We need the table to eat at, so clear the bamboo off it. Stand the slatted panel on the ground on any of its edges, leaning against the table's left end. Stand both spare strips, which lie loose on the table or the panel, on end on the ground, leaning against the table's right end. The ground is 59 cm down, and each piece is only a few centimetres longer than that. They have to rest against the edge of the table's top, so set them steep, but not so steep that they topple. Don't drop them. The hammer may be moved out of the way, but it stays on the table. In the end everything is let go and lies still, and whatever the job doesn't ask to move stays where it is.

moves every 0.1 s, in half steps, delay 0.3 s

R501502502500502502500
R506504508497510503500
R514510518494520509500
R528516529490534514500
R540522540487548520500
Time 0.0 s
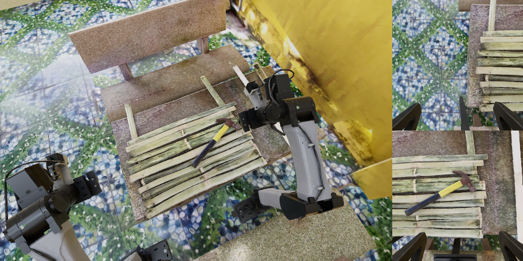C563 R552660347481589541592501539092 L412660286481587545591499541092

R546528548485558527500
R554532552482568533500
R565538556481578539500
R575542557482586543500
R588546554483594545500
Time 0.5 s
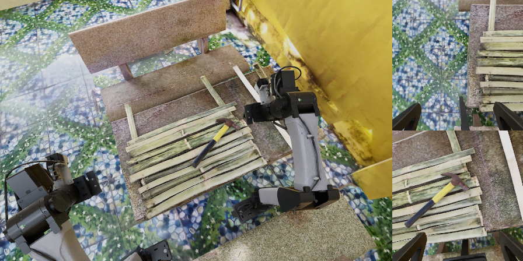C563 R561665353485591539598510514092 L412660286481587545591499541092

R599550550482602549500
R609554544482608551500
R617560536481612553500
R624562525483614556500
R628566514484616558500
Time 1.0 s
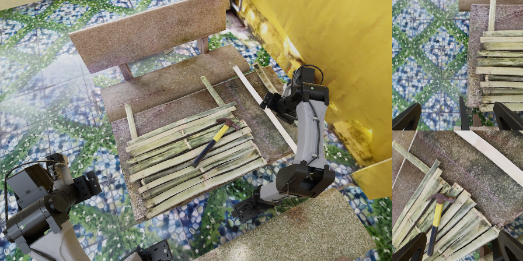C563 R581675363486593535584530455092 L412660286481587545591499541092

R631568502486618558500
R630570489488616559500
R626568478488614559500
R620568469491612557500
R612566461493608558500
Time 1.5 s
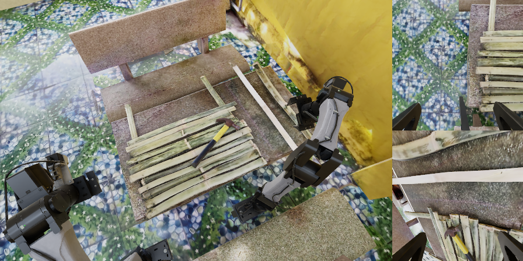C563 R610689364485592535518537409092 L412660286481587545591499541092

R603562454495602556500
R592560450495596554500
R580558449498588551500
R565552452499578547500
R551544457500568543500
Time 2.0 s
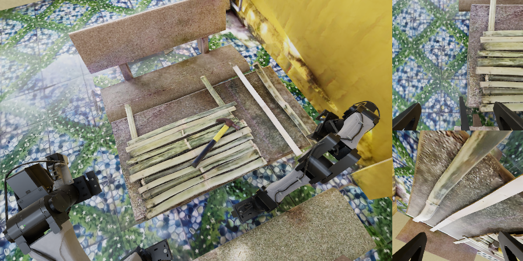C563 R637703355484590541444526421092 L412660286481587545591499541092

R537538464501556539500
R523530473500544533500
R508520483502530527500
R497512493502518519500
R490508500502510517500
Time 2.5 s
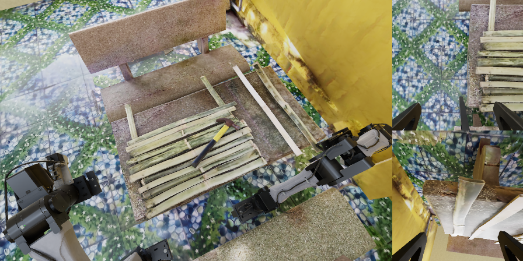C563 R652712344486587547411510455092 L412660286481587545591499541092

R488508499503506515500
R486508499503504515500
R486508497501504515500
R486510497501504513500
R486510497501504513500
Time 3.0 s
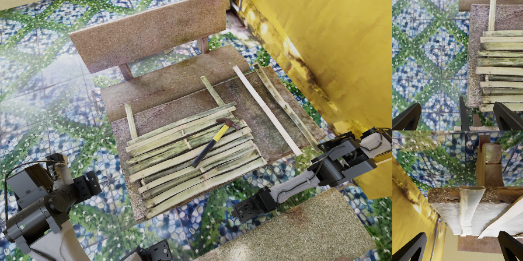C563 R654713343487587548407506463092 L412660286481587545591499541092

R486510497501504513500
R486508497501504515500
R486506497501504513500
R486506497501504513500
R486506497499502512500
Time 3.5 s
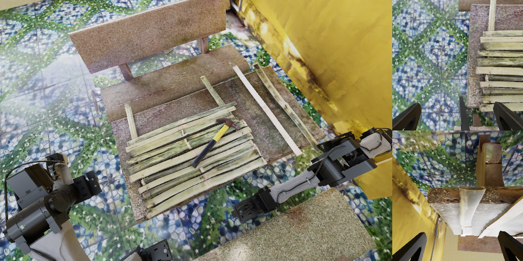C563 R654713343487586548407506463092 L412660286481587545591499541092

R489506495499502512500
R489506495500502510500
R489506495500502510500
R489504495500502510500
R489504495500502510500
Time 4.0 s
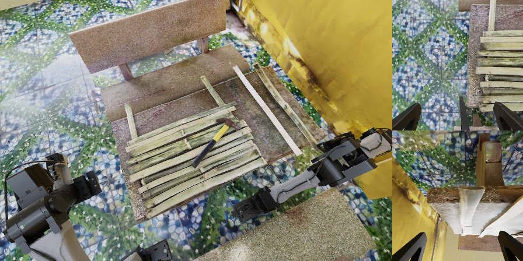C563 R654713343486586549407506464092 L412660286481587545591499541092

R489504495500502510500
R489504495500502510500
R489504495500502510500
R489504495500502510500
R489502495500502510500
R490500498499500506500
R492498498
R492498498
R492498498
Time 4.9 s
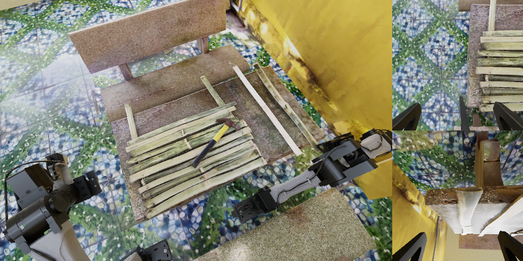C563 R654714343484585549407503465092 L412660286481587545591499541092

R492506498499500504491
R490514498499500504491
R488536499499500504489
R488556499500500502493
R493564503
R501564506
R508552510503500495500
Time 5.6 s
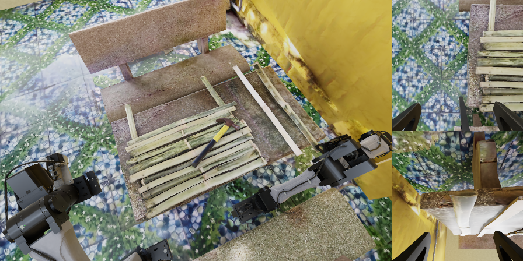C563 R652717342482586549406500465080 L412660286481587545591499541092

R512544511504500493500
R512530511504500493500
R510522509503500495500
R508512508
R504506507
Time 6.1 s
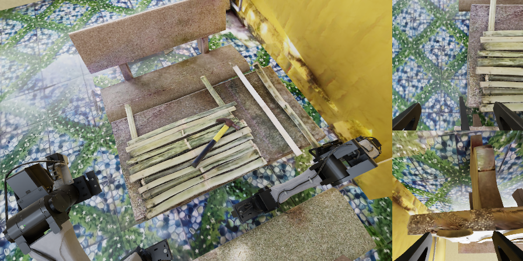C563 R650729342481586548406498465078 L412660286481587545591499541092

R503504507501498496460
R501504504500498498460
R501504504500498498460
R499504504500498498462
R499504504500498498463
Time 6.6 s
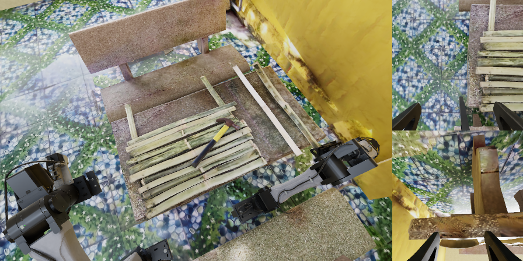C563 R651730342482585549406500465049 L412660286481587545591499541092

R499504504500498498463
R499504504500498498463
R499500504
R499498504
R501490504502498490490
R501482504506498485490
R503472503509498469490
R505462503512498460490
R507454504514498450490
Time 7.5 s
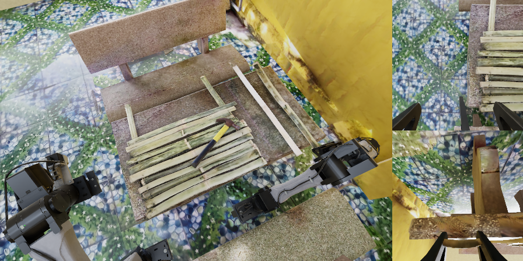C563 R651730342483585549406501465038 L412660286481587545591499541092

R513446507515498444490
R525436514518496434490
R534426520519496428490
R537416527521494427490
R538406531523494429490
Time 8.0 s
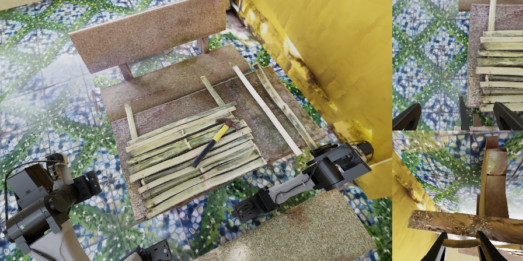C563 R647729340498584554407519467038 L412660286481587545591499541092

R538414530518494443490
R536426529514494456490
R533438526512496468490
R526446522510496474490
R522448522510496476490
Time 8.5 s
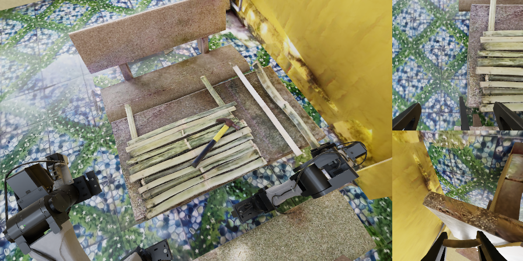C563 R648723340519578560416545468038 L412660286481587545591499541092

R522448522510496476490
R520448521511496478490
R520448521509496478490
R520450521509496478490
R520450521509496478490
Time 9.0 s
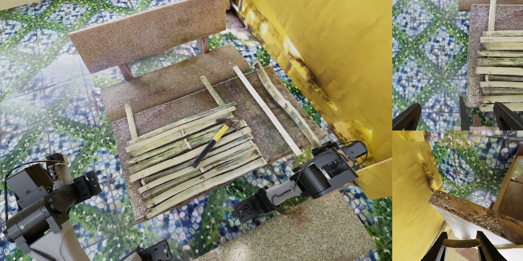C563 R649722341521577561418548468038 L412660286481587545591499541092

R520448521511496478490
R520450521509496478490
R518450521509496478490
R518450521509496480490
R518450521509496480490
R518450521509496480490
R518450521509496480490
R518450521509496480490
R518452519511498480490
R517460516510498484490
R512476509507500489490
R507488506503500495490
R503490505
R503492505
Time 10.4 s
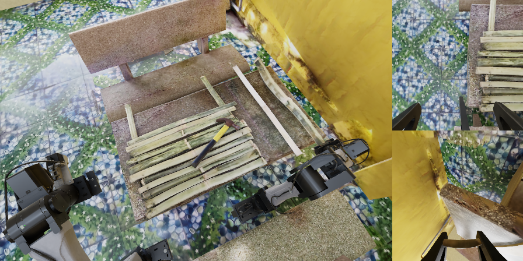C563 R651717343526573563423555469038 L412660286481587545591499541092

R503492505
R503490505
R507462516509500488490
R512434527516500477490
R529404544518502467490
R543388553519506461490
R566388559514512458490
R590378562511518451490
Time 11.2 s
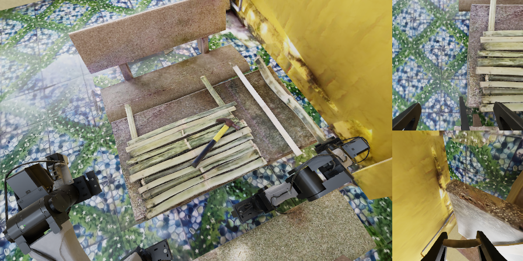C563 R652713345530570565427561469038 L412660286481587545591499541092

R606380558505522446490
R611398553499524444490
R606432546488522448490
R601454540479520450490
R594464538473518450490
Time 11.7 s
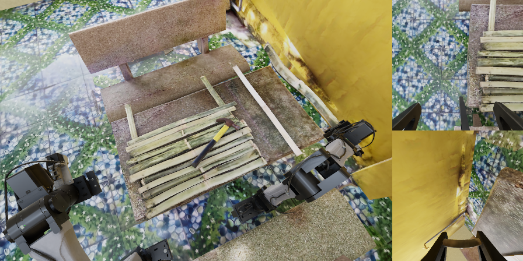C563 R661693356549556567445579474038 L412660286481587545591499541092

R589462540469516449490
R581464540467514449490
R575468538464512451490
R564476532462510452490
R557482528460510452490
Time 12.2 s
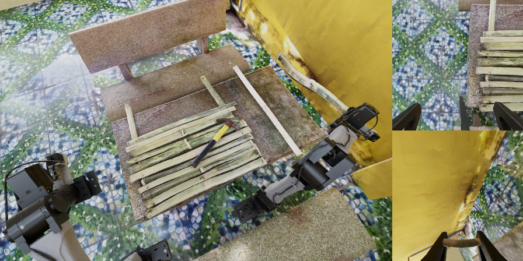C563 R674688366566551555466586462038 L412660286481587545591499541092

R548486522460506453490
R542484520460504453490
R538484515460502453490
R532480514460502453490
R526484510460500453490
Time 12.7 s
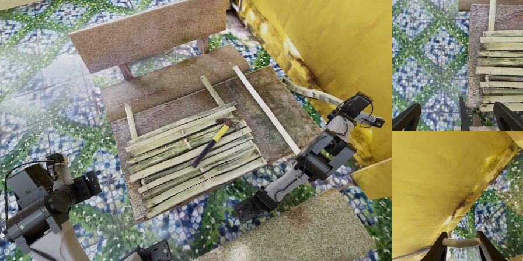C563 R680689373577548543488576436038 L412660286481587545591499541092

R520490509459498455490
R515502506459496457490
R508518502456494461490
R502534500453494464490
R500540502453492464490
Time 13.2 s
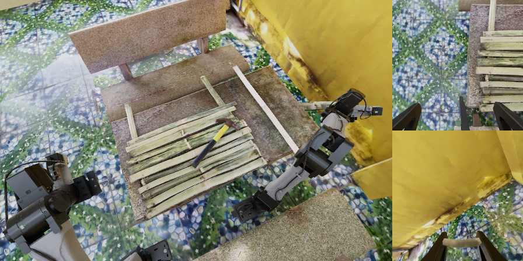C563 R680687376584540538510557419038 L412660286481587545591499541092

R495544503453492464490
R491544502455490463490
R489548502456490467490
R489550502460492470490
R498536500471496475490
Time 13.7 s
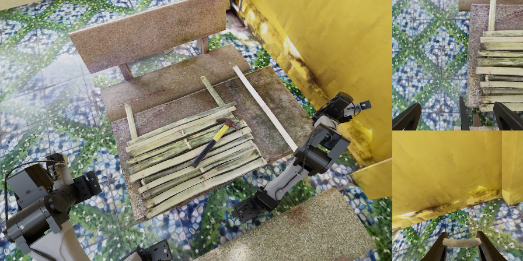C563 R676694377585537537526531409038 L412660286481587545591499541092

R500534498480500481490
R505530495487502487490
R505530495490504489490
R506534493490504491490
R503534495491506494490
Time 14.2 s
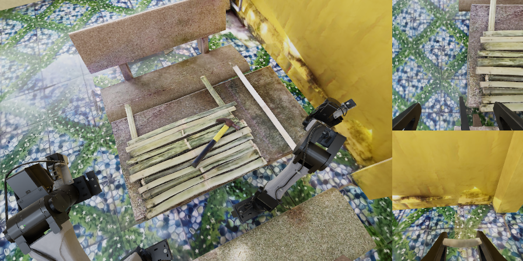C563 R672703378585536538538508408038 L412660286481587545591499541092

R506534493493506494490
R506532493495506497490
R508534492495508497490
R508534492495508497490
R508530492495508497490
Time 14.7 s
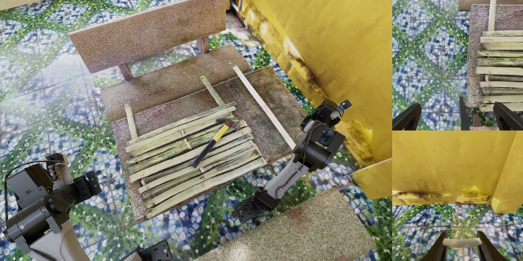C563 R671706378585536539540504409038 L412660286481587545591499541092

R508524492497508497490
R508518492497508495490
R508518492497508495490
R508518492497508495490
R510518492497508495490
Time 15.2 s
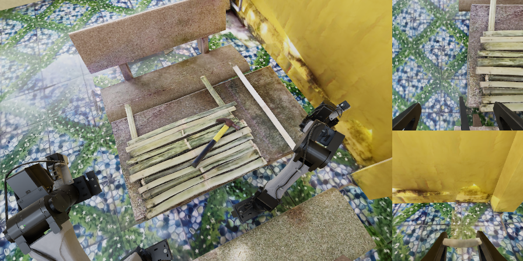C563 R671709378584538538540503409038 L412660286481587545591499541092

R510518492497508495490
R508516492497506495490
R508510492499506496490
R508506494499506496490
R508506494499506496490
R508508494499506496490
R508506494499506496490
